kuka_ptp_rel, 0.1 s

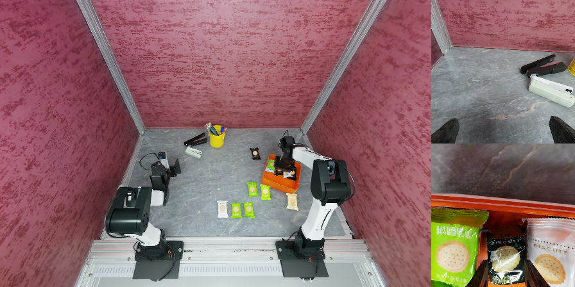R joints 1 112 75 -41 4 19, 401 -311 35, 21 -8 -97, -32 -95 0, 35. L joints 0 89 21 52 -2 -4, 397 315 115, 96 5 -28, 7 -100 5, 92. Camera -131 74 893, 64 -1 -77, -1 -100 1

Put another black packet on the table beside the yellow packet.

R: PTP_REL {A1 0.19, A2 -0.01, A3 0.01, A4 -0.04, A5 0.04, A6 0.11}
R: GRIP(35.0)
L: GRIP(92.0)
